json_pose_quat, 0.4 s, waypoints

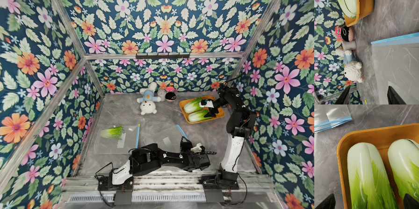R 435 -286 132, 7 57 -82, 99 3 11, 83. L 221 -107 99, 93 4 -37, -37 1 -93, 48. Camera -124 52 890, 64 1 -77, 0 -100 -1
{"right": {"position": [0.435, -0.286, 0.132], "rotation": [0.179, -0.651, -0.696, -0.244], "gripper": 0.083}, "left": {"position": [0.221, -0.107, 0.099], "rotation": [0.409, -0.593, 0.579, -0.381], "gripper": 0.048}}

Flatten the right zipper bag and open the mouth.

{"right": {"position": [0.433, -0.285, 0.124], "rotation": [0.193, -0.652, -0.695, -0.231], "gripper": 0.084}, "left": {"position": [0.222, -0.106, 0.076], "rotation": [0.412, -0.594, 0.577, -0.381]}}
